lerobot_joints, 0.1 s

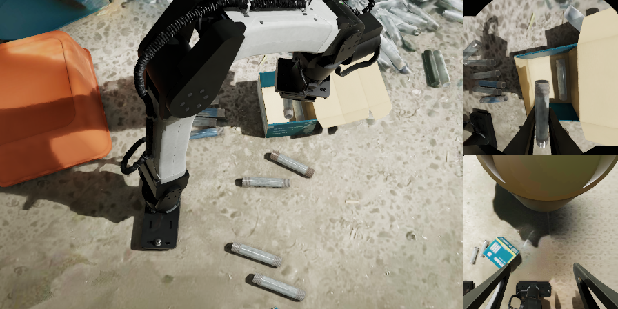R joints -12 78 97 -84 -6 -12, 277 -273 307, 44 0 -90, 1 -100 0, 94. L joints 31 104 80 -67 -16 -58, 253 439 103, -18 22 -96, 98 0 -18, 19. Camera 145 1 750, -1 42 -91, 100 3 0
{"right_j1.pos": -12.3, "right_j2.pos": 77.9, "right_j3.pos": 97.2, "right_j4.pos": -83.9, "right_j5.pos": -5.6, "right_j6.pos": -11.8, "right_grip.pos": 100, "left_j1.pos": 31.4, "left_j2.pos": 104.3, "left_j3.pos": 79.6, "left_j4.pos": -67.3, "left_j5.pos": -16.4, "left_j6.pos": -57.8, "left_grip.pos": 20}

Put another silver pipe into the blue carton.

{"right_j1.pos": -12.3, "right_j2.pos": 77.9, "right_j3.pos": 97.2, "right_j4.pos": -83.9, "right_j5.pos": -5.6, "right_j6.pos": -11.8, "right_grip.pos": 100, "left_j1.pos": 34.0, "left_j2.pos": 108.5, "left_j3.pos": 84.8, "left_j4.pos": -71.5, "left_j5.pos": -17.6, "left_j6.pos": -61.0, "left_grip.pos": 7}
